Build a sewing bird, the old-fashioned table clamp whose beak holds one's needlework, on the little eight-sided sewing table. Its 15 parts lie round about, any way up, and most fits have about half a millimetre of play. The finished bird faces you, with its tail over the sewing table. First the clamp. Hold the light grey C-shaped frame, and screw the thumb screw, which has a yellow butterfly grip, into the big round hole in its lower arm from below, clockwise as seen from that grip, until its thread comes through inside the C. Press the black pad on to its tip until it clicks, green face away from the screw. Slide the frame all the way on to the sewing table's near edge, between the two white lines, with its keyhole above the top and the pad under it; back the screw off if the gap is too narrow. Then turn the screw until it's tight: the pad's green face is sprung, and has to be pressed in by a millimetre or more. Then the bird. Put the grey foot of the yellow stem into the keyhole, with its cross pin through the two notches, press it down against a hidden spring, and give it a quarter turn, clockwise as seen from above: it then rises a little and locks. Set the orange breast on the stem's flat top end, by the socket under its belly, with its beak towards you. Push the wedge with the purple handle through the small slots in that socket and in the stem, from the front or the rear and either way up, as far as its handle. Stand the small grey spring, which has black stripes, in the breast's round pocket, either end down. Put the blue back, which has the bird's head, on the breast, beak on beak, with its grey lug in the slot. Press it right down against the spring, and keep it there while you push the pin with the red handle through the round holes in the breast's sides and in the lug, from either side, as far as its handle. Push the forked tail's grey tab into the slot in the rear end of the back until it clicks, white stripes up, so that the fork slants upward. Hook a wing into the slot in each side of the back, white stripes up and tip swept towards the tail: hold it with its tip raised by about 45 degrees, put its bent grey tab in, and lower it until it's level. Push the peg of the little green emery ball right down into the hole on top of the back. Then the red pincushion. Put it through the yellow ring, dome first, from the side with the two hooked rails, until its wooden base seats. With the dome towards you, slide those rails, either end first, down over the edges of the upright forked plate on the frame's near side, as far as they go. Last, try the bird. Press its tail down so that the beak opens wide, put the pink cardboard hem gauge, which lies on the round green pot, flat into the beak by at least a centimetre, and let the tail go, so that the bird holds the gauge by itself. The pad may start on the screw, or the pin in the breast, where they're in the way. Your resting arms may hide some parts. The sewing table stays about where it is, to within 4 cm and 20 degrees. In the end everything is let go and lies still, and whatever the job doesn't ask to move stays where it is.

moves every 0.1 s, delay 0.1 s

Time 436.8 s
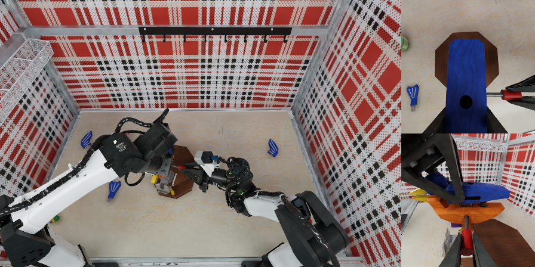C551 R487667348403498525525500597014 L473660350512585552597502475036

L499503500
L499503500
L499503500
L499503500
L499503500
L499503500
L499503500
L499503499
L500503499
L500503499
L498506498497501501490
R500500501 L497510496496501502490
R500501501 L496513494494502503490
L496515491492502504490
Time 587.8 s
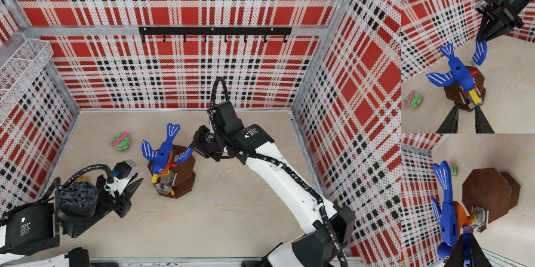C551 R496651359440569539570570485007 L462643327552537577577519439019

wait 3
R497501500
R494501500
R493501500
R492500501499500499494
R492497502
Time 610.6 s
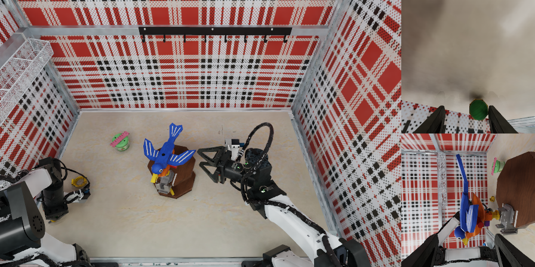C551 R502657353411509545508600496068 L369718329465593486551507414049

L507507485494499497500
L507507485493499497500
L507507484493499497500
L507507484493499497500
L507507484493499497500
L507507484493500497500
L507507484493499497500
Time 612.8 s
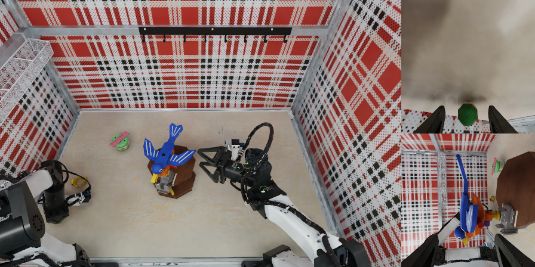C551 R502657353411509545508600496068 L370719326466593482551502414049

L502501497
L502501497
L502501498
L501501498
L501501498
L501501498
L502501498
L502501498
L502501498
L501501498
L501501498499499499460
L501501498499499499460
L501500498499499499472
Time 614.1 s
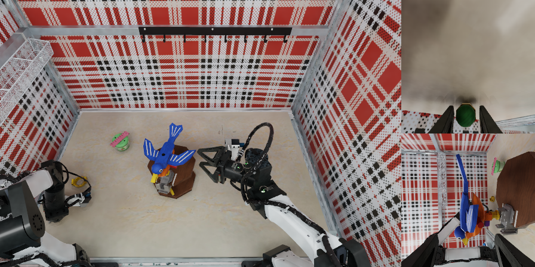C551 R502657353411509545508600496068 L370720326467592481551501414021

L501500499500500499481
L501500499500500499481
L501500499500500499481
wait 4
L501492499
L501484499
L509466502502499498490
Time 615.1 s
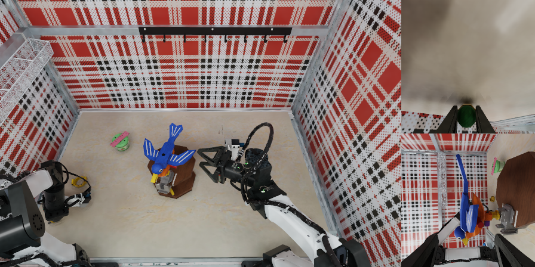C551 R502657353411509545508600496068 L371719324468592479552499414021

L515450509506498497490
L535441517512495493490
L555443518514493488490
L570448515514491483490
L574450513514488481490
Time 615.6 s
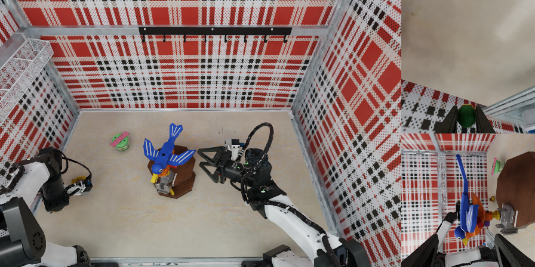C551 R502657353411509545508600496068 L383700331475597491553506416021

L574450513515486480490
L574449514516485479490
L574448515516485479490
L573448516516485479490
L573447518517485479490
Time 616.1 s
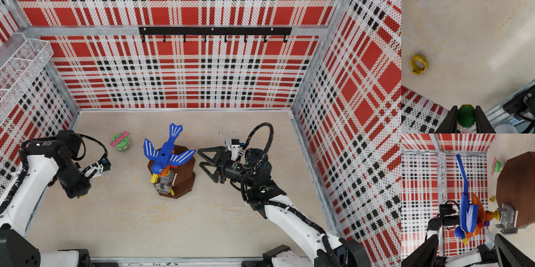C551 R502657353411509545508600496068 L411682338497600509563509423021

L572447519517484479490
L572445520518484478490
L571443522519484478490
L571443524519484477490
L571442528520484477490
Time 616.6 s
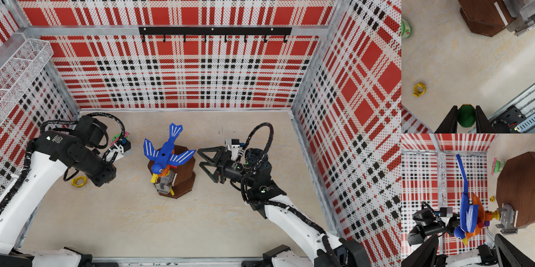C551 R502657353411509545508600496068 L438663342516595528573508432021

L572443532520484477490
L571442534520484478490
L571440535521483477490
L571438536523483476490
L552460530519486481490
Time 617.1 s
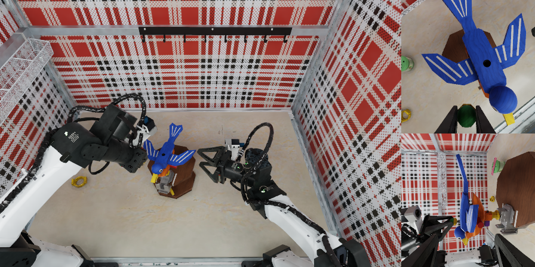C551 R502657353411509545508600496068 L466647349530583547581503442021

L533481525515488485490
L516495519511491489490
L510498515509493491490
L508485512510496491490
L507485509508497493490
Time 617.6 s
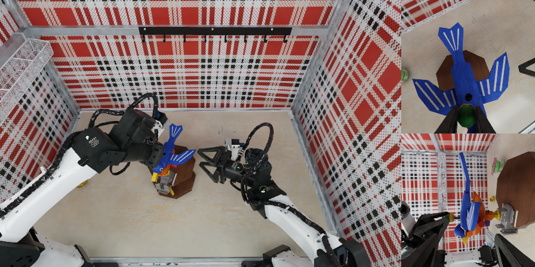C551 R502657353411509545508600496068 L472648353532577556586501449021

L507485508507498494490
L507486508507498494490
L507486507506499494490
L506486507506499495490
L506486506506499495490
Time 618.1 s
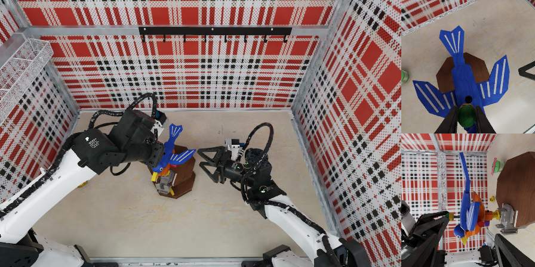C551 R502657353411509545508600496068 L473648354532576557587501450021

L506486506506499495490
L506486506506499495490
L506486506506499495490
L506486506506499495490
L506486506506499495490
L505487505506499495490
L504489504505499496490
L503491502503500497490
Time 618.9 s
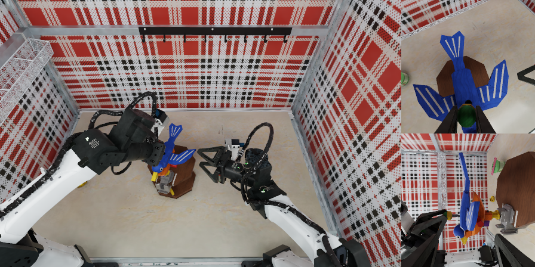C551 R502657353411509545508600496068 L474647355533574559587500451021

L502491501503500497490
L502492500502500498490
L502492500502500498490
L501492500502500498490
L501492500502500498490
L501492500502500498490
L501492500502500498490
L501492500502500498490
L502492500502500498490
L501493500
L501493500
L501493500
L500494500
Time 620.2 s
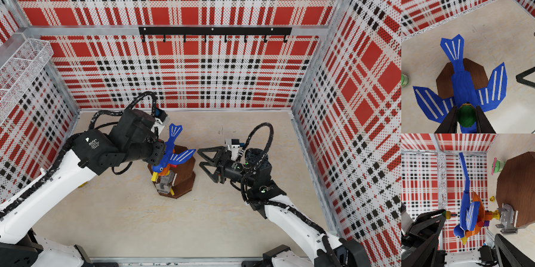C551 R502657353411509545508600496068 L474646355534573560587500451021

L501494500
L501494500
L501497502
L501499503
L501501504
L501504504500500499490
L500505503
L500504502
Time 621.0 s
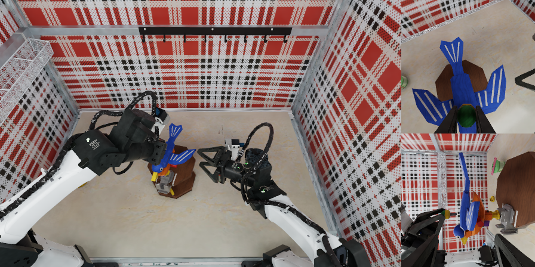C551 R502657353411509545508600496068 L475646356535572561587499451021

L501504501
L500504501
L500503500
L500502500
L500502500
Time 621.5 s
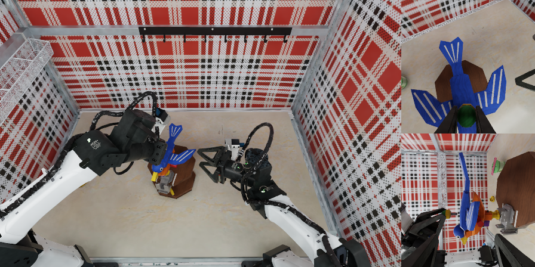C551 R502657353411509545508600496068 L475647356535571561587499451021

L500502500
L500502500
L500502500
L500502500
L500502501
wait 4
L499501501
L499502501
L499503501
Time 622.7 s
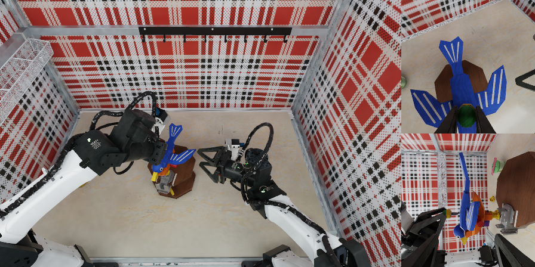C551 R502657353411509545508600496068 L475647356535572560587498451021

L500503500
L500503500
L500502500
L500502500
L500503500
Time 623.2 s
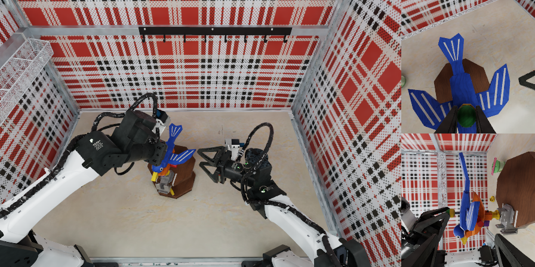C551 R502657353411509545508600496068 L475649357535573559587498451021

L500504499
L500505499
L500504500
L500503500
hold
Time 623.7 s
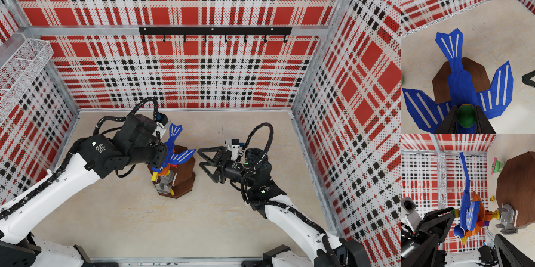C551 R502657353411509545508600496068 L475652356535572560587498451021

hold
L500502500
L500502500
L500502500
hold
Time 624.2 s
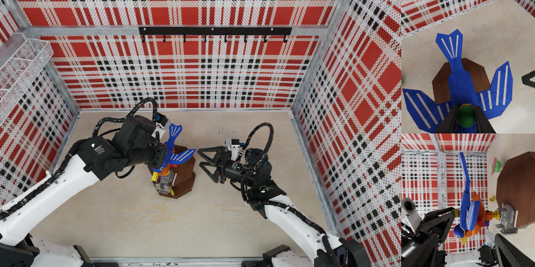C551 R502657353411509545508600496068 L475652356536571560587498451021

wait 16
L500501499500499500524
L500501499500499500524
L500501499500499500520
L501496500
L501495501
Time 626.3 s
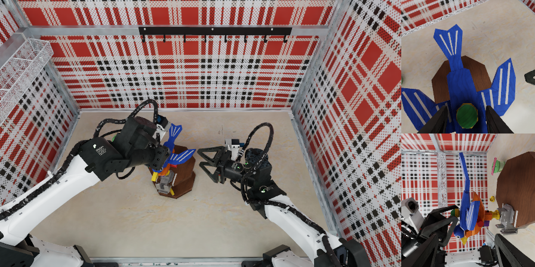C551 R502657353411509545508600496068 L475654356535572560587499451043

L500494501
L497488495
L493481489
L490474483
L487465480502499497500
L490465484503499496500
L492471489503499496500
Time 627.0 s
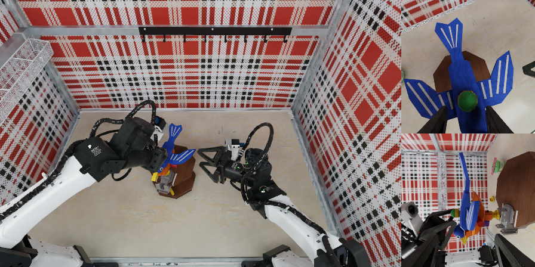C551 R502657353411509545508600496068 L472650352534574558587499450043

L495481493502498497500
L498486496502499498500
L499485497503499498500
L499485497503499497500
L499485497503499497500
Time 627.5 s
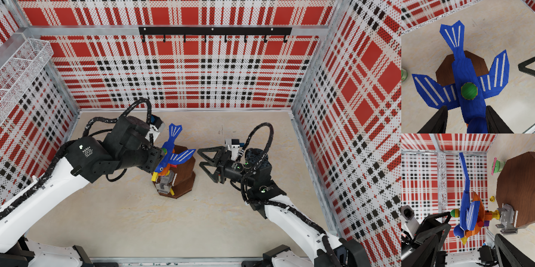C551 R502657353411509545508600496068 L471649351534574558587499451043

L499485498503499497500
L499485498503499497500
L499485498503499497500
L499484498503499497500
L499485498503499497500
L499485498503499497500
L499485498503499497500
L499485498503499497500
L499485498503499497500
L499485498503499497500
L499485498503499497500
L499487498503499498500
L499492499
hold
L500502501
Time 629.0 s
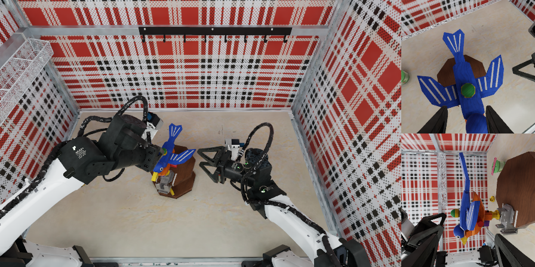C551 R502657353411509545508600496068 L471645351536571561587498451043

L500502500
L500502500
L501502500
R510510508497507498500 L495495497
R519520516494514494500 L488488493
R537538524488524489492 L470493490501497500505
R551555528483531484492 L454501489502493500505
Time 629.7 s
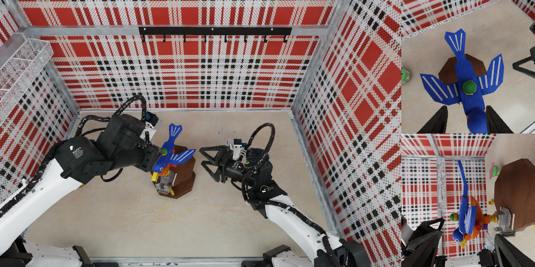C551 R506660356416513553510599492065 L469642349535570562588498452045

R563566524480534479491 L441525492503489501511
R568572518478535476495 L439545498503487502509
R572572506477534474492 L441557505504486502512
R575572496477533472495 L445555511506486501508
R578569484476531470493 L447549513509486500512
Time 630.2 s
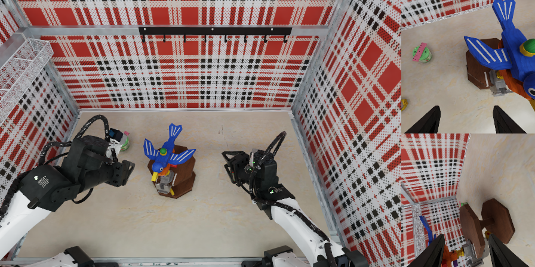C551 R530681364451544575523590462051 L441659344520570569596501472063

R579566476475529470495 L449545513511487499508
R580561465473527469492 L450544513511488499512
R579558457472526468495 L450544513511489499508
R577552446470524467500 L450544513511490500510
R576547438469522467500 L450544513511492500507
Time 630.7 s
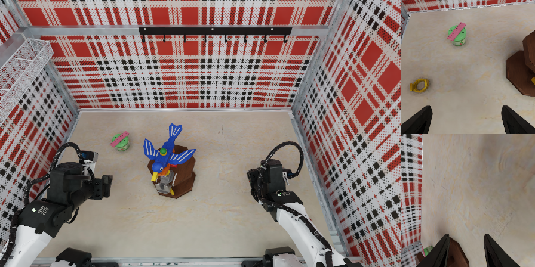C551 R558700356498573568530565431042 L414681345500564577600502499081

R574538429467520466500 L451543513512493500500
R571531423465519466500 L451541513513493501500
R563522421465516468500 L454538514513494502500
R557515421465514470500 L455535515513495502500
R545509431469510475500 L461527518514497503500
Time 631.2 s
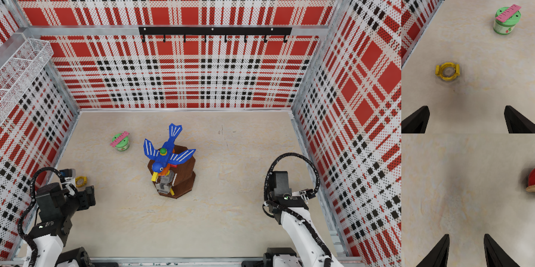C551 R582709334539584537526528408042 L391703345483561578598500522084

R535505441473507479500 L465519521515498504500
R523503458480504485500 L478505528515502506500
R515502470485502490500 L486496533514504507500
R509502478489501493500 L492488531514505507500
R506502482491500495500 L494488526512504506500
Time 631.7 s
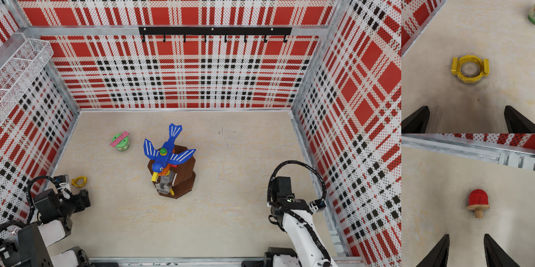C551 R589709324553582520523509403042 L381716350479559578596498527084

R505503484492500496500 L497486520510503505500
R505503485492500496500 L499486514508503504500
R505503485492500496500 L500490508506502503500
R505503485492501496500 L500494505504502502500
R504503485492501496500 L501496504503502501500
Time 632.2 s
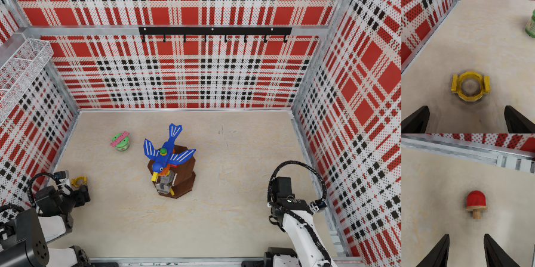C551 R589709323554582520524508403042 L380713354478552582597500526084

R504504485492501496500 L501498503
R504504485492501497500 L501499502
R504504485492501497500 L501499502
R504504485492501497500 L501499502
R504504485492501497500 L502499503
R504504486492501497500 L502499503
R504504486492501497500 L502499502
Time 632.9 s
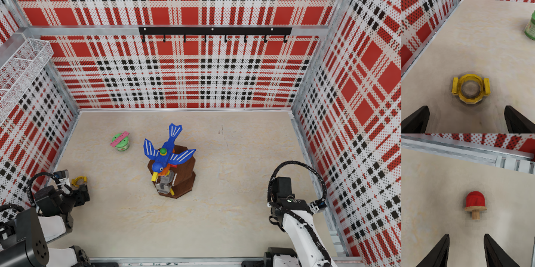C551 R590709323554582520524508403042 L380713355478552583597500526084

R504504486492501497500 L502499502
R504503486493501497500 L502499501
R504503486493501497500 L502499501
R503503487494500497500 L502499501
R503503489494500497500 L502499501
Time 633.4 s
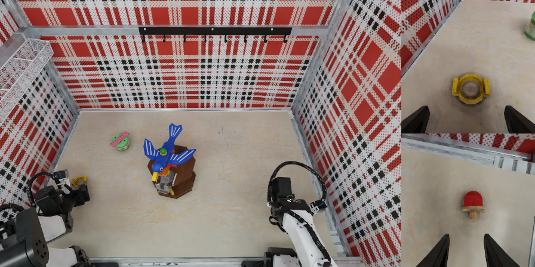C551 R590709322555582518524506403042 L380712355478551583597500526084

R503503489495500498500 L502499501
R503502490495500498500 L502500501
R502502490495500498500
R502502491495500498500
R502502491495500498500 L501502500
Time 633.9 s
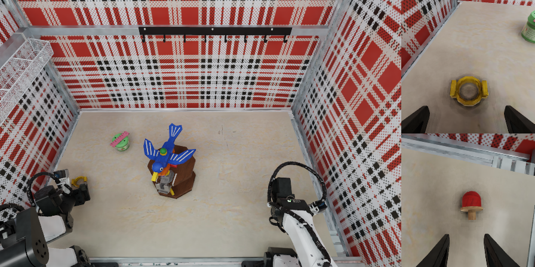C551 R590709322555582518524505403042 L380712355479550584597499524084

R502502491495500498500 L501502499
R502502491495500498500 L501502499
R502502491495500498500 L500502499
R507509494496499497500 L499507507501500501500
R510515496497498497500 L498511513
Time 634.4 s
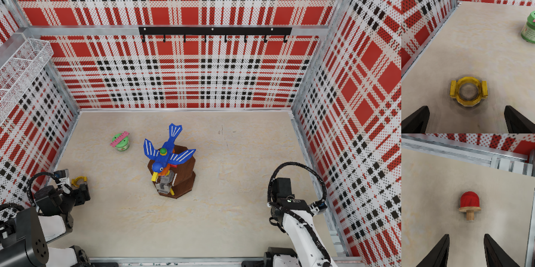C551 R591710320556582516524503403042 L380712356480550584597499524084

R512517500499498497500 L496511517503499501500
R509509507502497497500 L495500516505499503500
R508505512504497498500 L492493516507498503500
R508504512504498498500 L493493514506498503500
R508506510503499499500 L494497513504498502500
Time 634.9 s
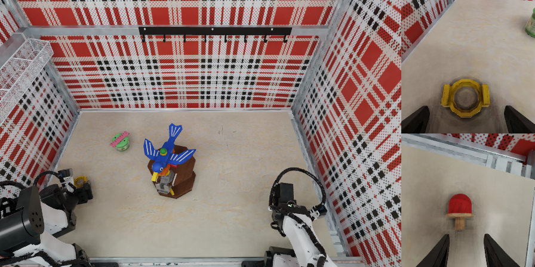C551 R594716319558581514525499403042 L380717360481549585597499522084

R506506509503499499500 L495500511502498501500
R506505509504499500500 L495501510
R506505509504499500500 L495502509
R505506509504499500500 L496504507
R502505509503498501500 L497503504
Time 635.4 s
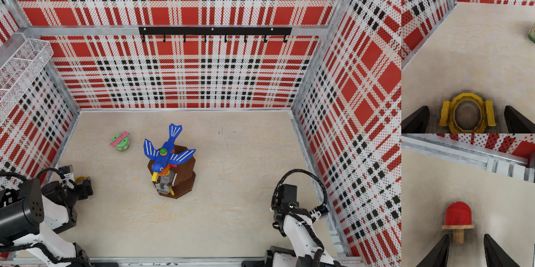C551 R597718319559580513524498403042 L379718364480547586597500522084

R501502509503498501500 L498502502
R500500508504499501500 L499501501
R499500507504499501500 L499502501
R499500506503499502500 L499502500
R499501506503499502500 L498502500
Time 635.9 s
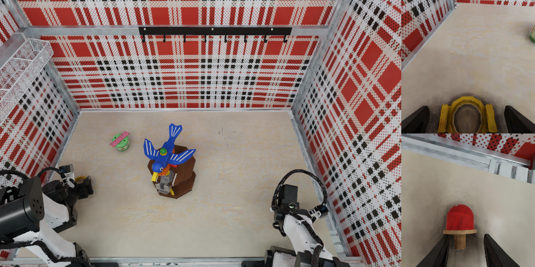C551 R597719320559579514525498403042 L379717365480547586597500522084

R499500506503499502500 L498502500
R498500506503499502500 L498502500
R498500506503499502500 L498502500
R498501506503499502500 L498503499
R498501506503499502500 L498503499
R498500506503499502500 L498503499
R498501506503499502500 L499503499
R498500506503499502500 L499503499
R498500506503499502500 L499502499
R498501506503499502500
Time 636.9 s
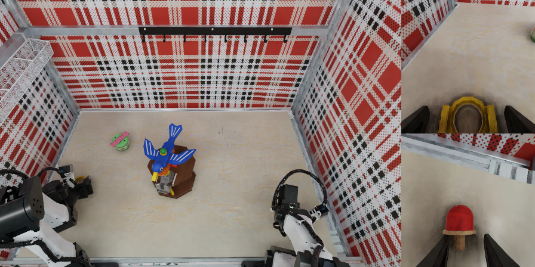C551 R597719320559579514525498403042 L378718365480547586597500523084

R498501506503499502500
R498500506503499502500
R498500506503499502500
R498501506503499502500
R498501506503499502500
R498501506503499502500
R498501506503499502500
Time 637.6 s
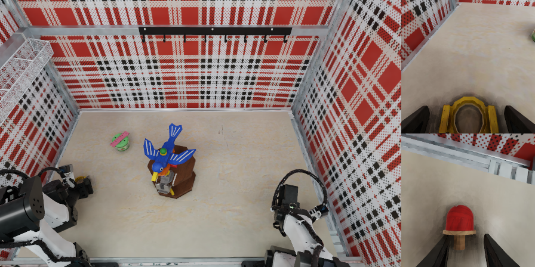C551 R597719320559579514525498403042 L378718365479547586597500524084

R498501506503499502500
R498501505503500502500
R499501503
hold
hold
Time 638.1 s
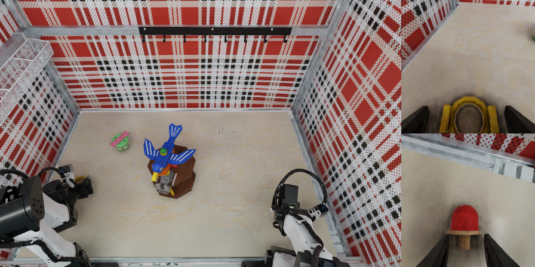C551 R597719321558580516526501403042 L378718365479547586597500524084

hold
hold
hold
R500500500500500500460 L500501500500500500460
R500500500500500500460 L500501500500500500460
R500500500500500500482 L500500500500500500460
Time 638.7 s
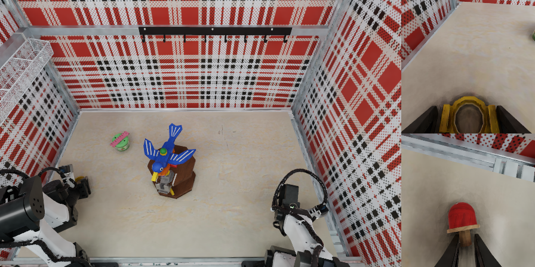C551 R597719321558580516526501403014 L378718365479547585597500524056

R500500500500500500488 L500500500500500500460
R500500500500500500488 L500500500500500500460
R500500500500500500488 L500500500500500500460
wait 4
R500500500500500500514
R500500500500500500514
